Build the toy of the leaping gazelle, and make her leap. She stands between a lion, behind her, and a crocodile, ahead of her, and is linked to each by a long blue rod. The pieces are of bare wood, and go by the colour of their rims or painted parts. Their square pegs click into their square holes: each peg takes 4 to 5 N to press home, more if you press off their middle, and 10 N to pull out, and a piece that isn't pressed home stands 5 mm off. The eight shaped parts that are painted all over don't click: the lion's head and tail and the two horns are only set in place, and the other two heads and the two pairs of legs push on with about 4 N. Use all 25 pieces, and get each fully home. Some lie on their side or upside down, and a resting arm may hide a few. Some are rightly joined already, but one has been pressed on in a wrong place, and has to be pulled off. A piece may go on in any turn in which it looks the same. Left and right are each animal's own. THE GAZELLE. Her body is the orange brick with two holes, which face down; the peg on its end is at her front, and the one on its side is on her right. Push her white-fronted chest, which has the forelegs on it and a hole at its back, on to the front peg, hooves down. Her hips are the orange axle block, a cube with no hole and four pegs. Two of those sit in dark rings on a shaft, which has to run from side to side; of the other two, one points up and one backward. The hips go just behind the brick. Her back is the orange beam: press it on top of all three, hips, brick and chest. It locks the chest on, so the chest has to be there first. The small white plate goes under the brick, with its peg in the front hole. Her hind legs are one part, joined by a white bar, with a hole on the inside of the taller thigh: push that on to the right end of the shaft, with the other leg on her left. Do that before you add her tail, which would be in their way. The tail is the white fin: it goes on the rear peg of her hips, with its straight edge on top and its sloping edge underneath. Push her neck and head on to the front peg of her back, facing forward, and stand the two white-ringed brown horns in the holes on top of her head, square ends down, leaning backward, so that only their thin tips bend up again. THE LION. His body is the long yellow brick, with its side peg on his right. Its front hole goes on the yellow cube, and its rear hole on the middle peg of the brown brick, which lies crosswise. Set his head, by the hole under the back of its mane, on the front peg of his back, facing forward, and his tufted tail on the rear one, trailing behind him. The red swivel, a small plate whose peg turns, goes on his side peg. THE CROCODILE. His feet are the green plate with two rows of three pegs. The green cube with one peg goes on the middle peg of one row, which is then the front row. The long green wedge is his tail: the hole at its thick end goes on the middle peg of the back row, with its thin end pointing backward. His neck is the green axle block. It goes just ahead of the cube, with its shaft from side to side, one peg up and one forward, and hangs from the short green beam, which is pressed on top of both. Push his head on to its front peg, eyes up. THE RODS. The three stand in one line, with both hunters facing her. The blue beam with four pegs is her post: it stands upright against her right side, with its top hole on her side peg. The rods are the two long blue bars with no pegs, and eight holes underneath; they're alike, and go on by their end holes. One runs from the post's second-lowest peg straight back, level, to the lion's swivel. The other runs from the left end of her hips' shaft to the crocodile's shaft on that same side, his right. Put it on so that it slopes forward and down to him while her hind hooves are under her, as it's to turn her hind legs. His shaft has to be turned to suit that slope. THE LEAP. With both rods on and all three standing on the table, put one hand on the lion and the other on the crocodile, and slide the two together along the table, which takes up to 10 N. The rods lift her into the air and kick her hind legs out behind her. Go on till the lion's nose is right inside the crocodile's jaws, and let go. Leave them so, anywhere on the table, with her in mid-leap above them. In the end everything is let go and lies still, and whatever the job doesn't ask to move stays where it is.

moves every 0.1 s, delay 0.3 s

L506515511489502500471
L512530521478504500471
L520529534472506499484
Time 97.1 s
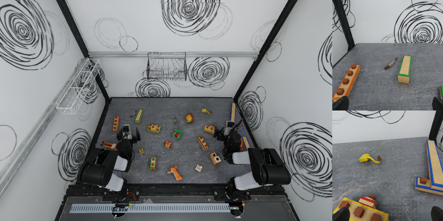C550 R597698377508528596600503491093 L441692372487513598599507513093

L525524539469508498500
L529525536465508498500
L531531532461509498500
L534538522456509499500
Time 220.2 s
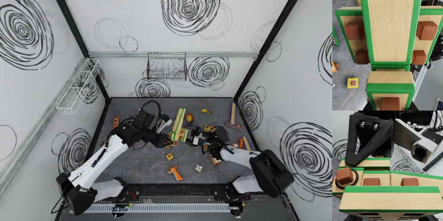C550 R518653341402483509519427566063 L506656329575566510552451430032

R496481485508494505490 L507510506
R496481485508494505490 L507510506
R496481485508494505490 L507510506
R496481485508494505490 L507510506
R497485489507496504490 L506508505
R498488492505497503490 L505506504
R498491494504497502490 L504505504
R498493496503498502490 L503504504
R499495498502499501490 L503503503500501501490
R499497500501500501490 L502502503
R500499502500500500490 L501501502
R500501502499501500490 L501501502
L501501502
L501501502
L501501502
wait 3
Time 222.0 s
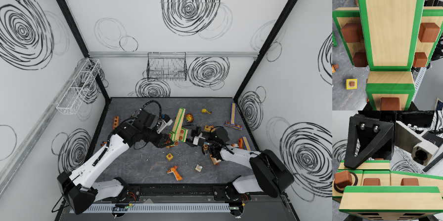C550 R518653341402483509518427566063 L507656330575566509552451430032

hold
R500499501500500500529
R500499501500500500529
R500500501500500500520
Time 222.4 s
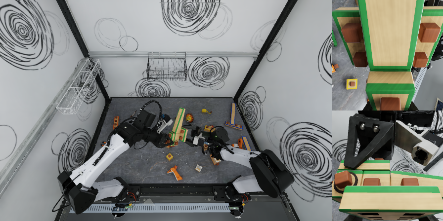C550 R518653341402483509518427566063 L507656330575566509552451430032

L498495499
L498495500
L498496500
R509501499499499500500 L498496500
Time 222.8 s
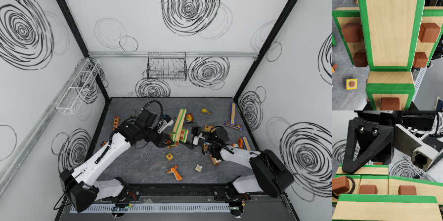C550 R518653341402483509518427566090 L507657330574567507551451429032

R519501497500498500500 L498496500
R527504495497498499500 L498496500
R533508495493500498500 L498497500
R527509502486504496500 L499496501
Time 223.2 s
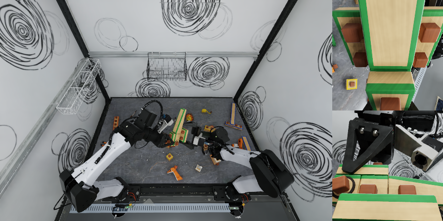C550 R519653341402483507518426565090 L507657330574566507551451429032

R519510512479508495500 L499496501
R505522531469513492500 L499496501
R496537549461518488500 L499496501
R491551562456522484500 L499496501
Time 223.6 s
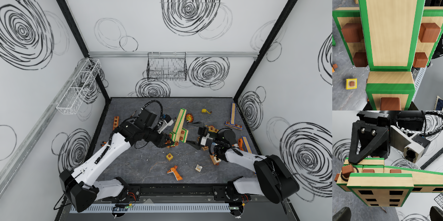C550 R528652341402484511520429567090 L507657330574567507551451429032

R492561565454525480500 L499497501
R495573556454524476500 L499498500
R501578547456524473500 L498499500
R508581533459523470500 L498499500
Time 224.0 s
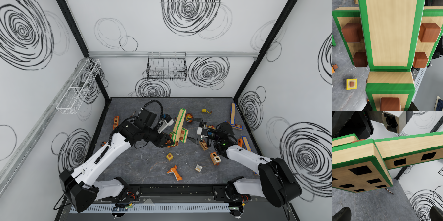C550 R525659355405499530526452584090 L507657330574566507551451429032

R513582523461521467500 L498499500
R520579509463519465500 L498499500
R526576501465517463500 L498499500
R532570491468514462500 L498499500
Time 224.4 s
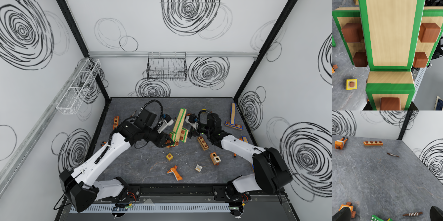C550 R524677369416535543537479590090 L507657330574566507551451429032

R535564485470512462500 L498499500
R529552486477508469500
R521542489482506475500
R512534492488503484500
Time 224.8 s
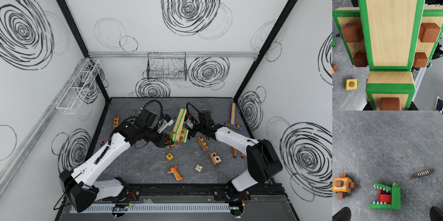C550 R529693371439570538546493588090 L507656330575566508551451429032

R504528495492501490500
R503520496494501494500
R503512497496501496500
R504507498497501498500
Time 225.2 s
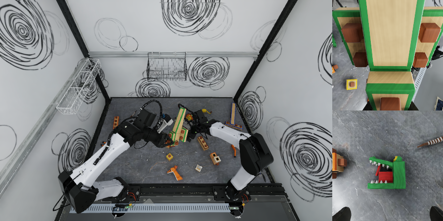C550 R532703369454584530549496587090 L507656330575566508551451429032

R503505498497501498500
R503505497497500498500
R503505498497500498500
R503505497497501498500
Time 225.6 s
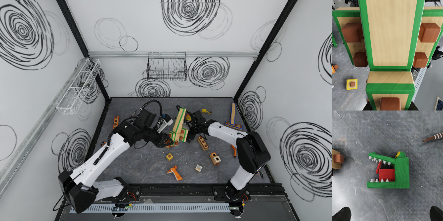C550 R532705369455585529549496587090 L507656330575566509551451429032

R503506497497501498500
R504506497497500498500
R504506496497500498500
R504506496497500498500
R504506496497501499500
R504506496497501498500
R504506496497500498500
R504506497497500498500
R504506496497500499500
R503506496496500499500
R503506496496500499500
R503506496497500499500
R503506496497500499500
R503506496497500498500
R504506496497500499500
R504506496497500499500
R503506496497500499500
R503506496496500498500
R501510497500500499500
R499513499504499499500
R497521499505499499500
R497527499504499499500
R498522501
R498522504
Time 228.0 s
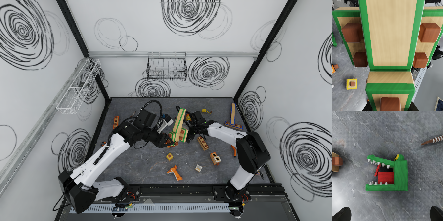C550 R531706370455584531548494587090 L507656330574566508551451429032

R497521504
R497521502
R498520500
R499518500
